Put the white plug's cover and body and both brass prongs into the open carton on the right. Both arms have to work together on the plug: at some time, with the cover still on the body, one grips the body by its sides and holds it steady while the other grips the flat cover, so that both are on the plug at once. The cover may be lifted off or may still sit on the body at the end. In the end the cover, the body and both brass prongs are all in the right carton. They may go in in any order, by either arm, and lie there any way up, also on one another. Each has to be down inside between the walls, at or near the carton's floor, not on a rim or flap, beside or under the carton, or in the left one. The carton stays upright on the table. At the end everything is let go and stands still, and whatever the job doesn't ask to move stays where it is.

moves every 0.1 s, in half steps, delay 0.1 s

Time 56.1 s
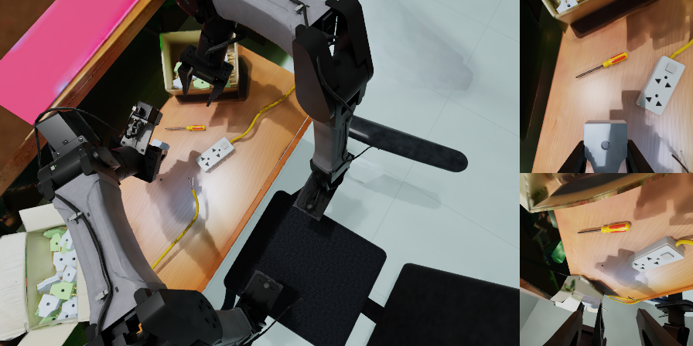C578 R460639318459578453590527466052 L439645290516587546592504461036

R451488420436516478500 L524480498509520488500
R452488426444514481500 L523482504509516488500
R454490429449514482500 L522482506509512488500
R469490448463510486500 L520482507511510487500
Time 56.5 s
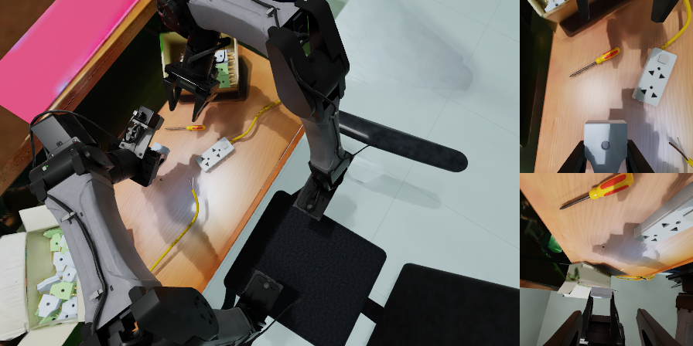C578 R452639309461567437589511456052 L439644288519588544589503455036

R472492454474506489500 L518482508511508487500
R472498458482504492500 L516484507509506488500
R471502456485502494500 L513488507507504492500
R471504459488502495500 L510492506505502493500
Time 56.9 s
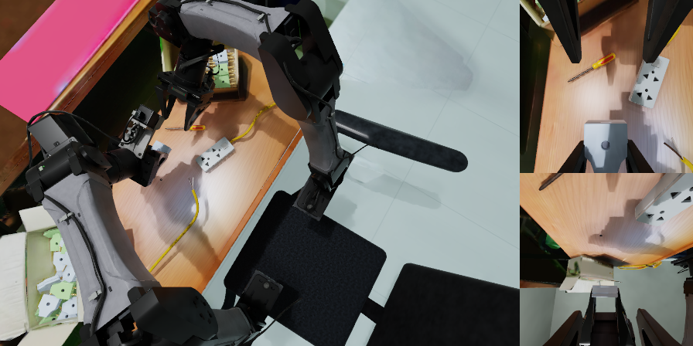C578 R449638303461563432588504453052 L440643289523585546588502452036

R476506465488502495500 L508498502
R483506473490502494500
R486506471491502496500
R488506470491500496500
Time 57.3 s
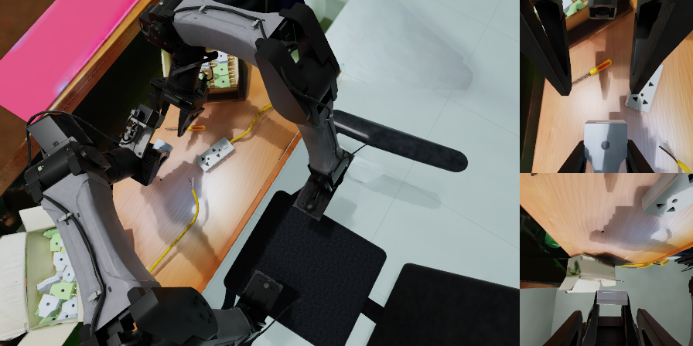C578 R446639301461562432588503452052 L442642289526584548587500451036

R486506467491500496500
R485500469492500498500
R490500474492500498500
R495498478492500498500
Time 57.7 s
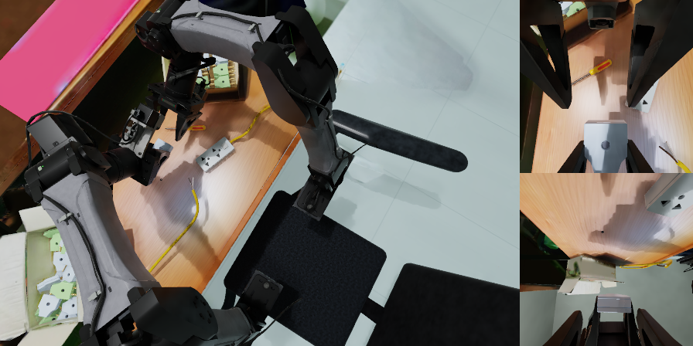C578 R444640299461562432588502452052 L442642289526584548587500451036

R497496481493500499500
R498496480493500499500
R498494480493498499500
R498492483493498499500
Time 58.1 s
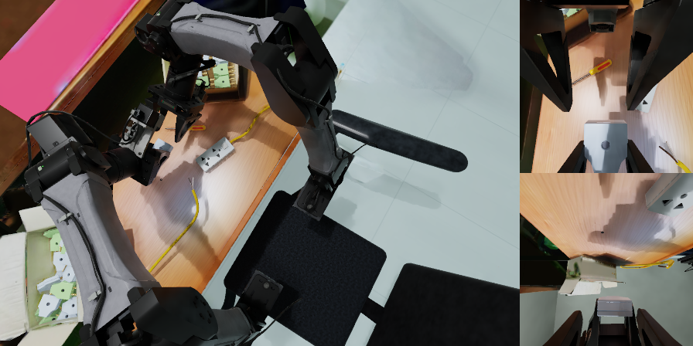C578 R444641298461562431587501451052 L442642289526584548587500451036

R499492489
R499494494
R501496497
hold
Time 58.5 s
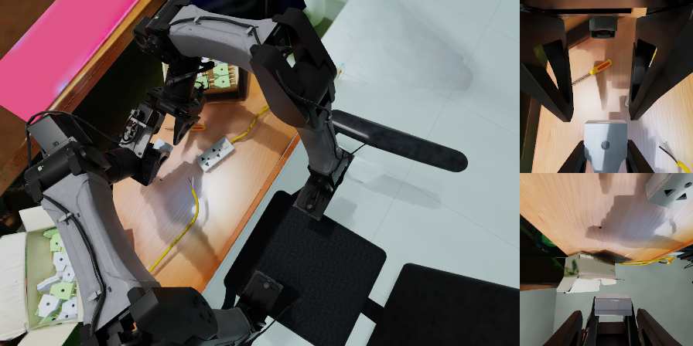C578 R443640296461560430588500452052 L442642289526584548587500451036

hold
hold
hold
hold
hold
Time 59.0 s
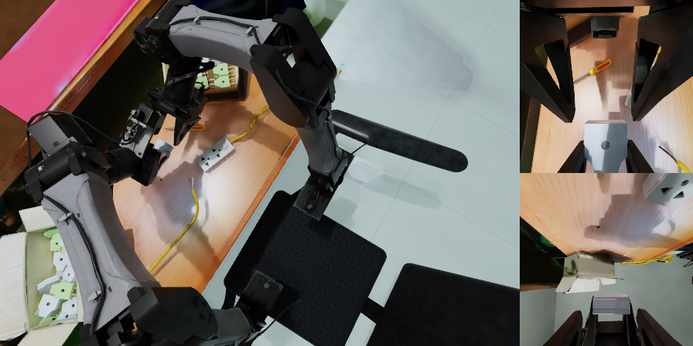C578 R444640296462560429588499452052 L442642289527584548587500451036

hold
hold
hold
hold
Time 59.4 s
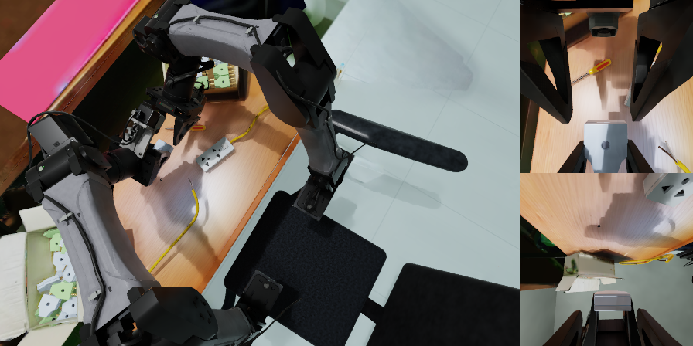C578 R444639296462560429588499452052 L442642289527584547587500451036

hold
R498502496 L497500499498500501509
R497500490 L497498499
R496500489 L498498501
R496500489501500502495
R494500489501502502495
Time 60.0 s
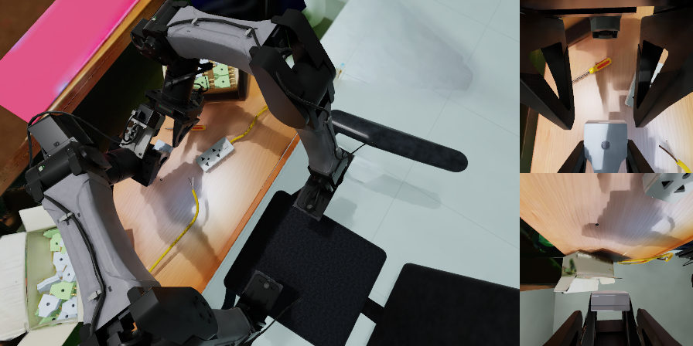C578 R443639294463560429588498453051 L442642289526584547587500451036

R496500493502502504495
R497500495
hold
hold
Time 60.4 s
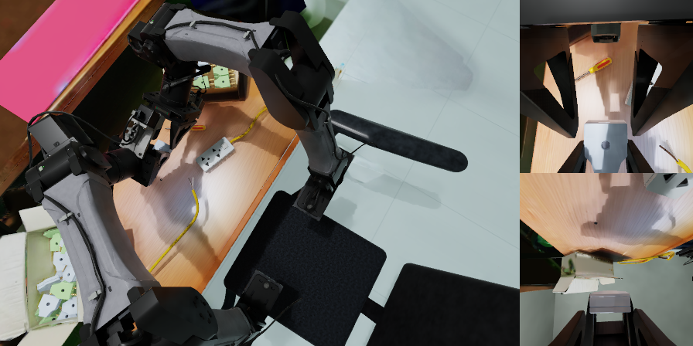C578 R443639293463560429588497452046 L441642289526584547587500451036

hold
hold
hold
R498494501
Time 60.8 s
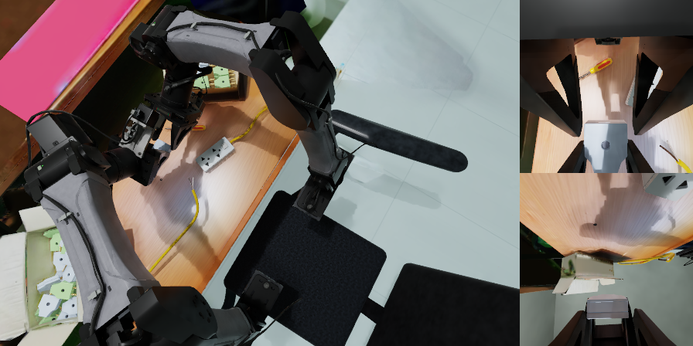C578 R443640293463560429588498452046 L441642289526584547587500451036

R498496501
hold
hold
hold
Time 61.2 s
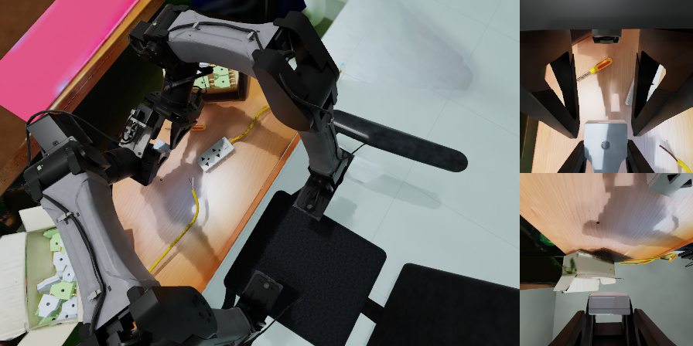C578 R443639293461560430588500452046 L441642289526584547587500451036

hold
hold
R499500498
R499502498
hold
hold
R499502498
R497502499
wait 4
R500502500499500498493
R500502500499500498493
R500502500500500500486
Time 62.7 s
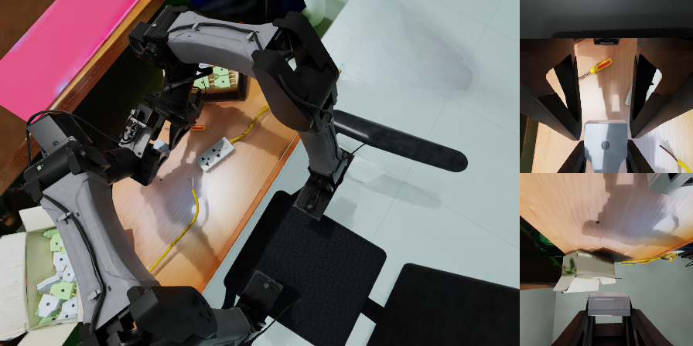C578 R443640293462560430588500452041 L441642289526584547587500451036

R500502500499500498486
R500502500499500498486
R500502500500500500486
R500502500500500500493
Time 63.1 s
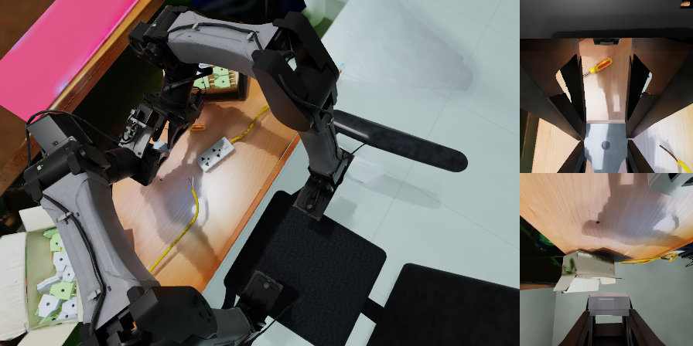C578 R442640293461560430588500452035 L441642289526584547587500452036

R500502500500500500493
R500502500499500498493
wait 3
R503498505
R506494511
R509486520
R515478531
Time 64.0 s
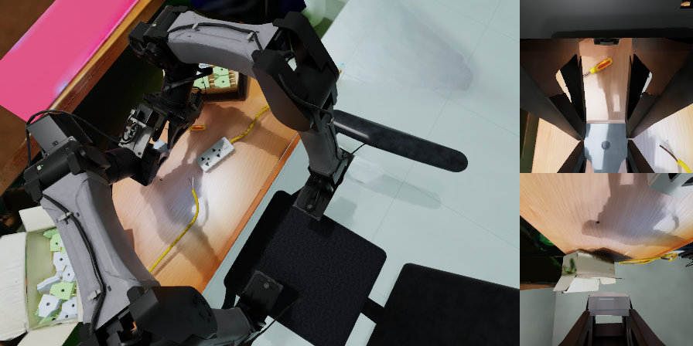C578 R442639293462560430588500452035 L441642289526584547587500452036

R519472542504500500490
R524468555510500501490 L501506497
R526466577523502505490 L500512491
R525466596535504510490 L496516484492498502500
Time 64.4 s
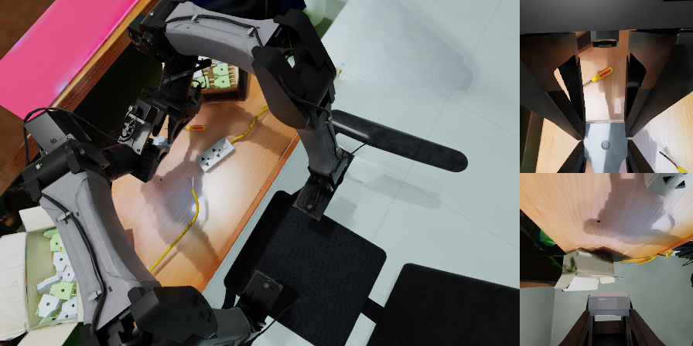C578 R443637296463561430588500453035 L442640292528581551587502450036

R522470614545506512490 L494522473486496503500
R519474634553508514490 L491526464480494502500
R517480626551510513490 L490530453477492499500
R512488642558512514490 L491534443473490497500
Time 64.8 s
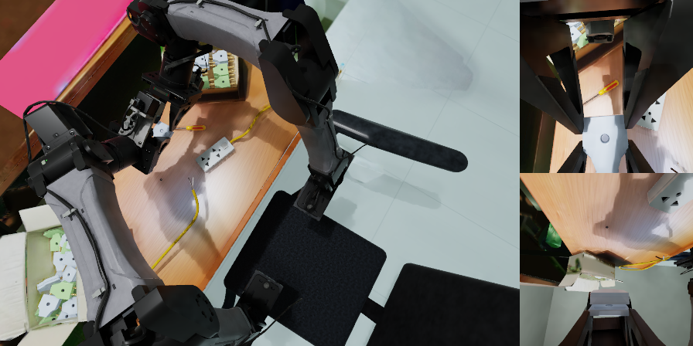C578 R445633303461566436589508454035 L442638297527578556585508449036

R507496654562514514490 L497534445474492494500
R501496614556506510490 L505514477489498497500
R495498603552502508490 L513498502
R494502609554504507490 L511494512506504499500
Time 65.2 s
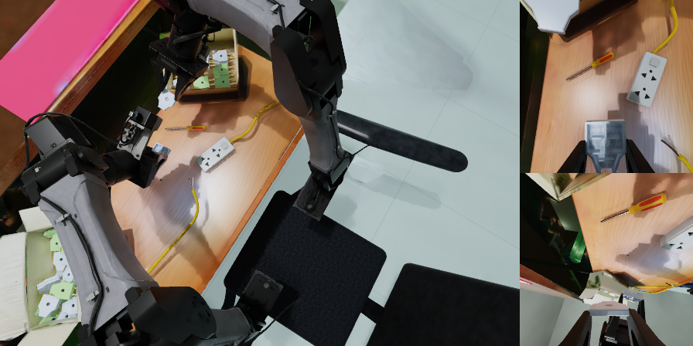C578 R446633321454576454584521450035 L440643288524586545588499453036

R492502610551504506490 L507492512508504498500
R494512622551508502490 L506490515509504500500
R495518628552508499490 L506490515509504500500
R494524629551508497490 L505490513509504500500
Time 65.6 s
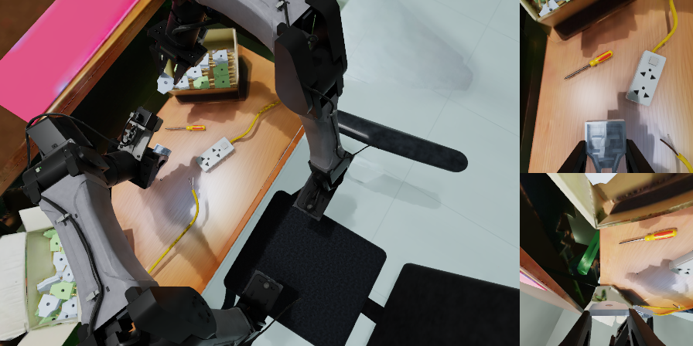C578 R445633331451582470583532453035 L440643287525586545588499453036

R493528632551508493490 L507490512506502499500
R495528635550510491490 L506492511506502499500
R495526640551510488490 L503492510
R499520610540508489490 L499494507
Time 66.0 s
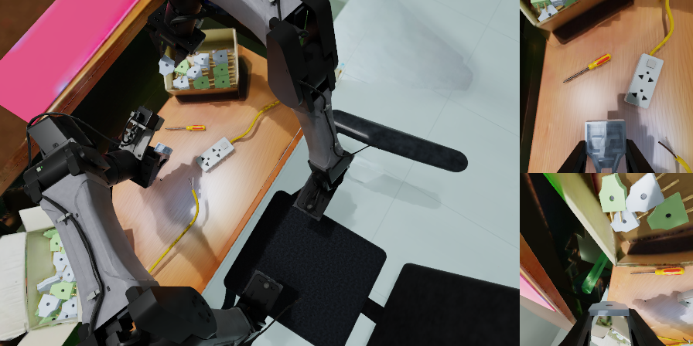C578 R443636345453587485582537456035 L441643288526585546588499452036

R501530609541508487490 L497496504
R503540608541508484490 L498496501
R501544614543508483490
R500558612544508480490
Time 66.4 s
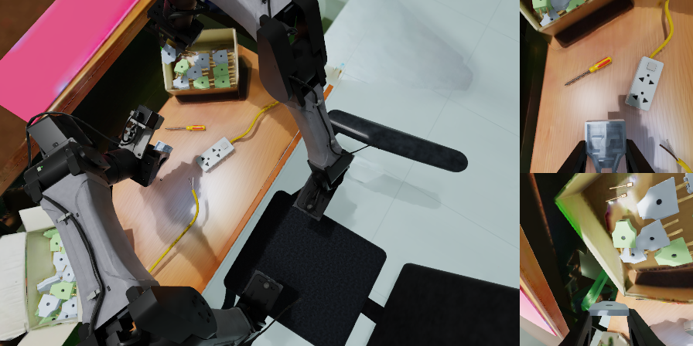C578 R442641355458591497583537459035 L441643289526584547588499452036

R500562607544508480490
R501550593540506482490
R499548581539504483490
R499546569536504482490
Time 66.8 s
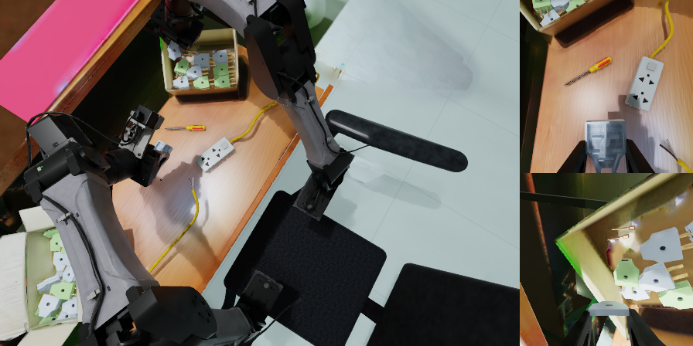C578 R442650364465593509585535460035 L441643289526584547588499452036

R501548564532504484490
R503544551526502486490
R503546542524502485490
R502542537522500486490
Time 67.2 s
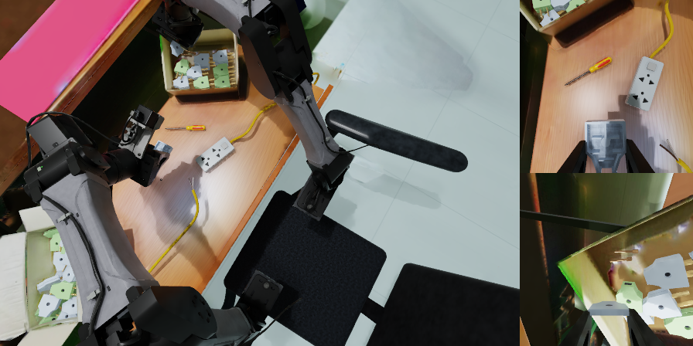C578 R442654369469594517585535462035 L441643289526584547588499452036

R501542536520500487490
R503542535520500487490
R505538534518500488490
R506538531517500489490
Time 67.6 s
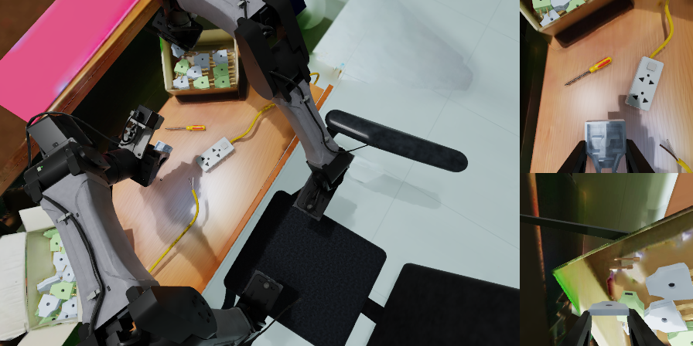C578 R442657370472594520586534463035 L441643289526584547588499452036

R504536532516500491490
R503538530514500492490
R504534528513500491490
R504528528513500491490
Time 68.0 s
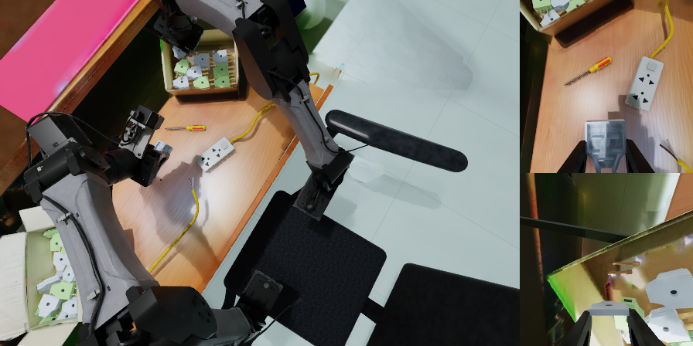C578 R441659371472594521587534463035 L441643289526584547588499452036

R506522527514500492490
R504518528514500492490
R506518527514500492490
R506516527514500492490
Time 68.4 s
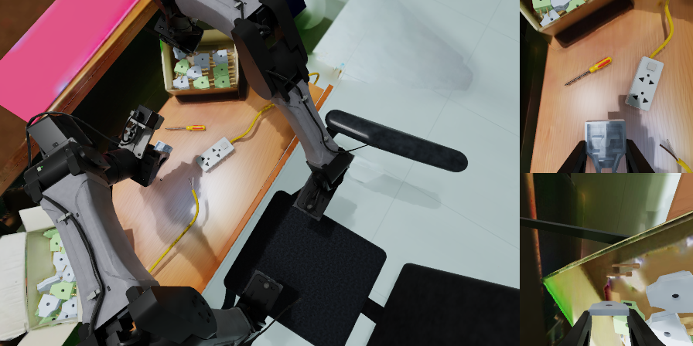C578 R441660371473594522587534463035 L441643289526584547588499452036

R505516522512500493514
R504514516508500493513
R503510510504500495509
R503504505
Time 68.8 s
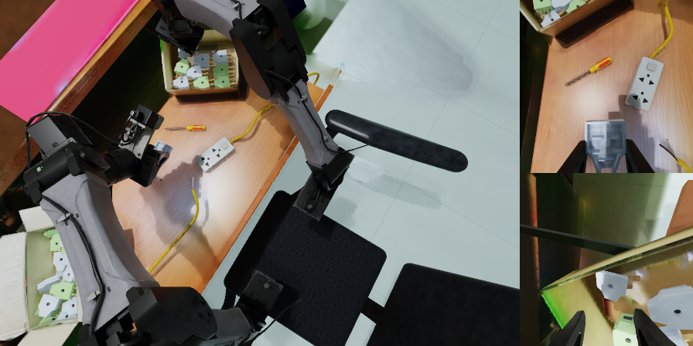C578 R442663374475593526588533465047 L441642289526584547588500452036

R499496503
R498492501
R498492501
R497492499
R498492501
R498492501
R498494501
R497492499
R498492501
R499494498
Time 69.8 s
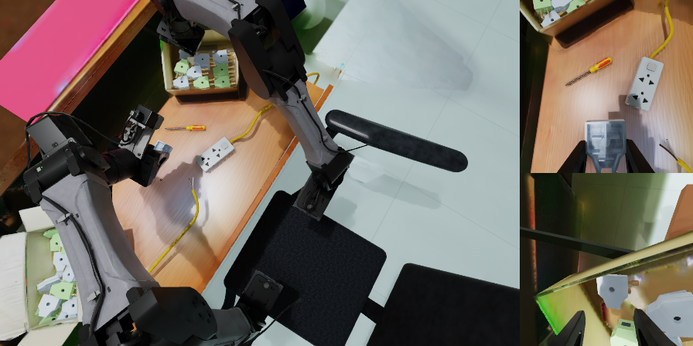C578 R442663374476593527588532466047 L441642289526584547588500452036

R499496498
hold
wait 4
R501488497 L500500500500500500506
R503476496
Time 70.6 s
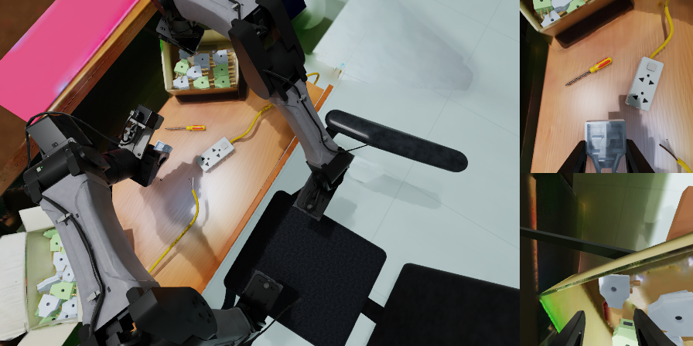C578 R442663374476593527588533466047 L441642289526584547588500452036

R503458489496500502500
R506444483494500501500
R509428463481500503500
R513420445469498506500
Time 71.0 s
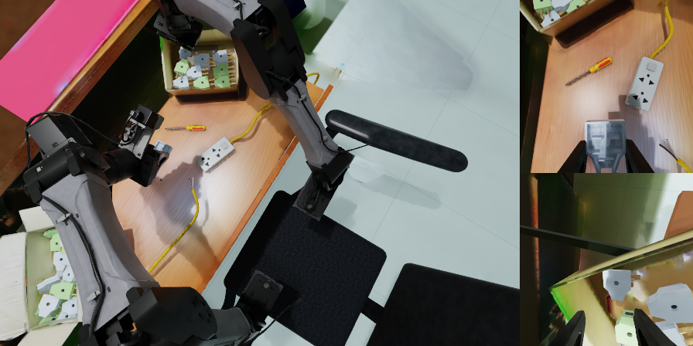C578 R442658374476593526588532466047 L441642289526584547588500452036

R514438447469498506500
R521460427461500503500
R526480410453500501500
R524480411453500501500
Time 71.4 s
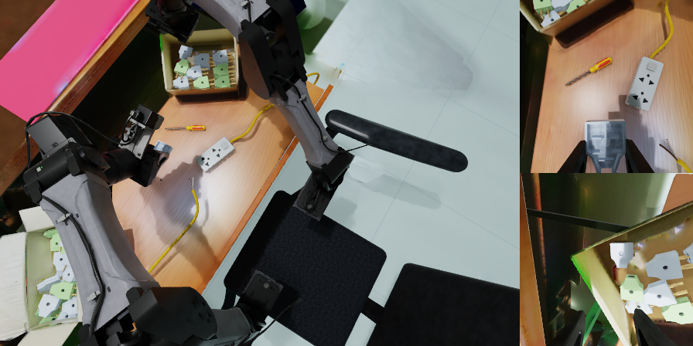C578 R442647367472595515588532464047 L441642289526584547588500452036

R520472409455500505500
R517472402454500507500
R517476406455502506500
R521472397455502506507
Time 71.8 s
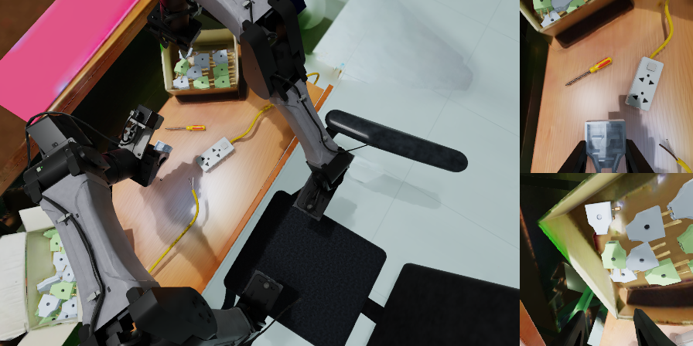C578 R444647356471596495588524459047 L441642289526584547588500452036

R520466391455500509507
R517466395457500510500
R514466392456500511500
R514472389453500510500
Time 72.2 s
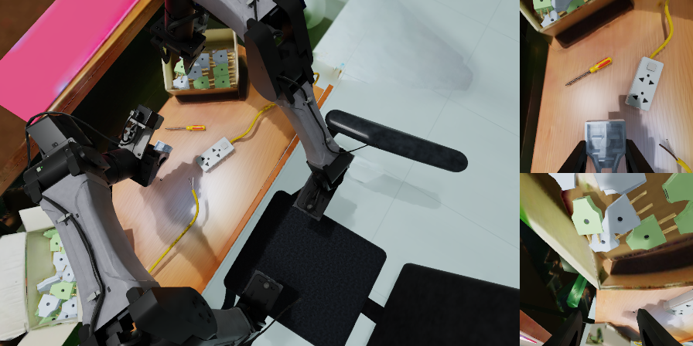C578 R446645344469592478588519456053 L441642289526584547588500452036

R514474396456500508500
R514474392454500507505
R513474388452500508505
R515474396454502507500
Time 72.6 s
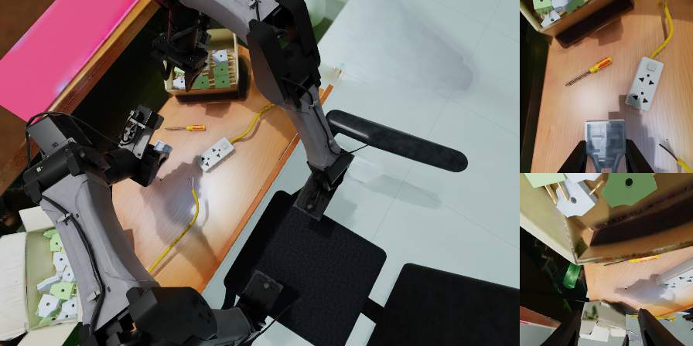C578 R447645331467586461588513454056 L441642289526584547588500452036

R510474394452502508500
R505472392453502510500
R503474402457502510500
R495474404456502511500
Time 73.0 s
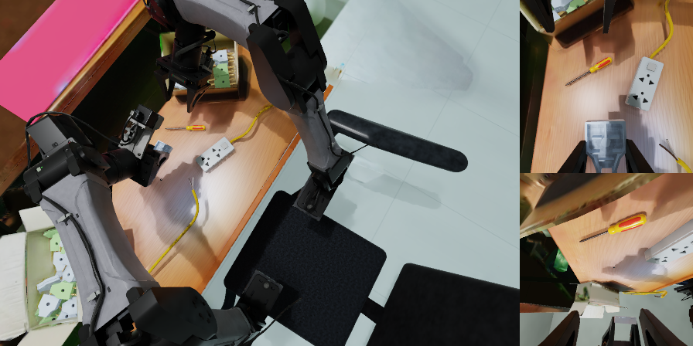C578 R448645317467576444588504453057 L441642289526584547588500452036

R487472411458504512500
R491474430465504510500
R489474435475504509500
R489474442484506509500
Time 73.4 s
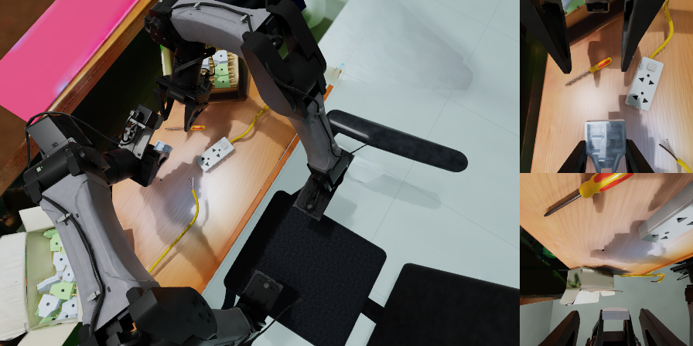C578 R447645306466565432589499454057 L441642289526584547588500452036

R490474444488506507500
R492474456489506506500
R492478465491506505500
R495482471490506503500
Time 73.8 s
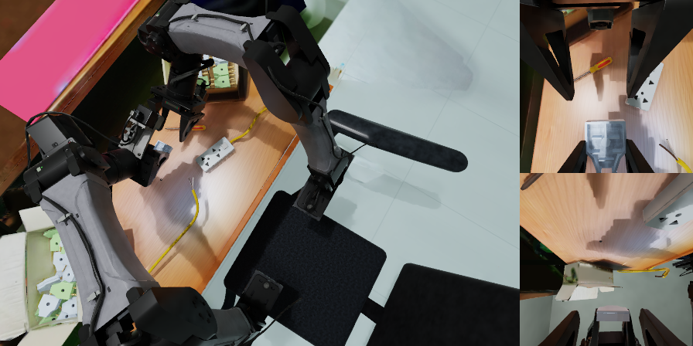C578 R445644300464563431589500454057 L441642289526584547588500452036

R498484467490504503500
R498482467490504503500
R500480470490504503500
R501480472490504503500
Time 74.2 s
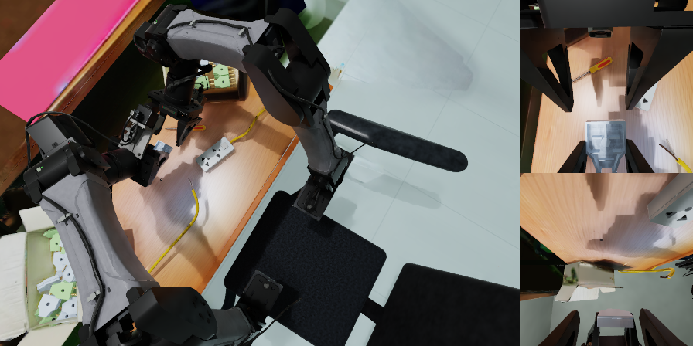C578 R443645297464563431589500453057 L441642289526584547588500452036

R500480470490504503500
R502482471490504503500
R504480475490504503500
R505480481490504503500
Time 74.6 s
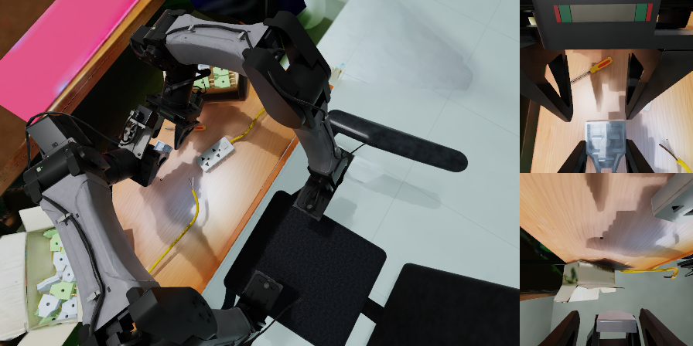C578 R442645295464563432588500453057 L441642289526584547588500452036

R506478483490504503500
R508480482490502503500
R508480482490502503500
R506482485492502502500
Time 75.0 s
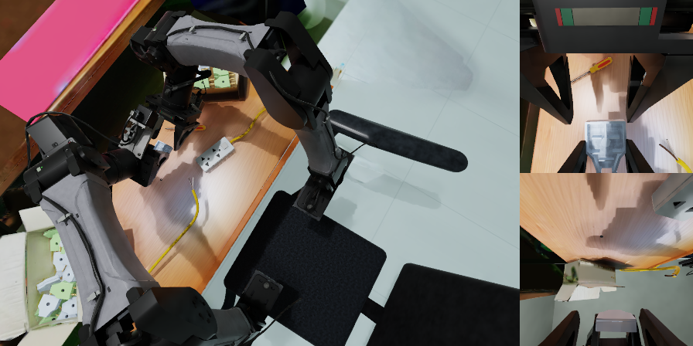C578 R442644294463562431588500452057 L441642289526584547588500452036

R504488491
R502496495
hold
hold
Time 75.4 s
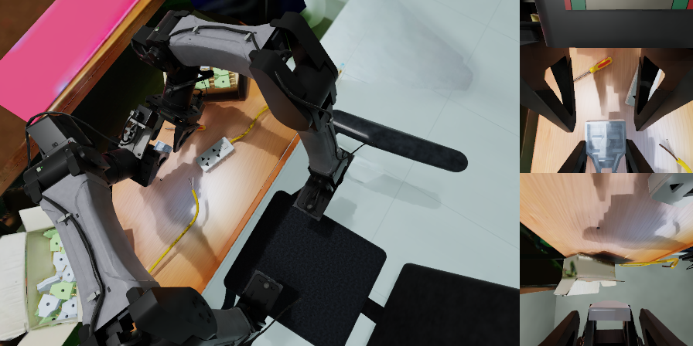C578 R442642293461560430587500451057 L441642289526584547588500452036

hold
hold
R501502502502500499495
R501502502502500499495
R501502502502500499491
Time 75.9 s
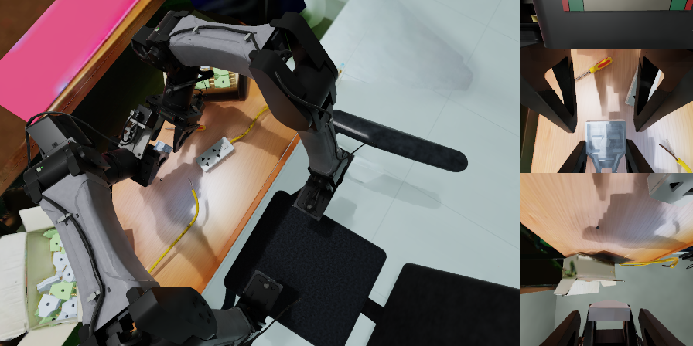C578 R442642293461560430587499451054 L441642289526584547588500452036

R501502502502500499491
R501502502502500499491
R501502502502500499491
R501502502502500499491
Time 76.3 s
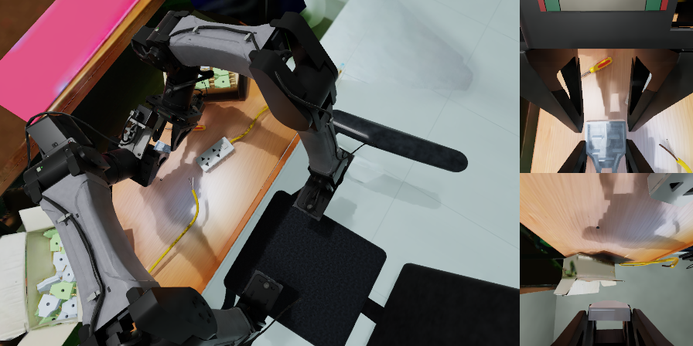C578 R442642293461560430587499451042 L441642289526584547588500452036

R501502502502500499491
R500502500500500500491
R501502502500500500491
R501502502502500499495
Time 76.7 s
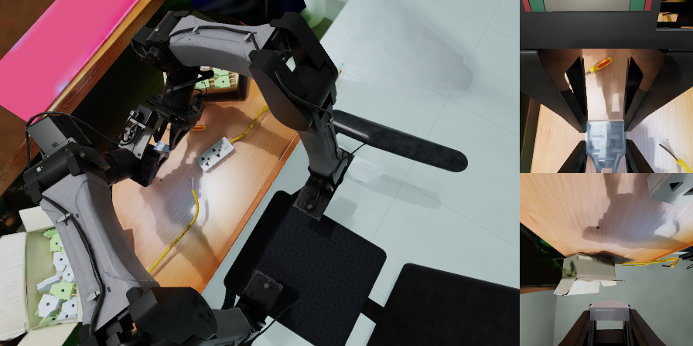C578 R442642293461560430587499451035 L441642289526584547588500452036

R500502500502500499495
R501502502500500500495
R500502500500500500506
L500500500500500500517
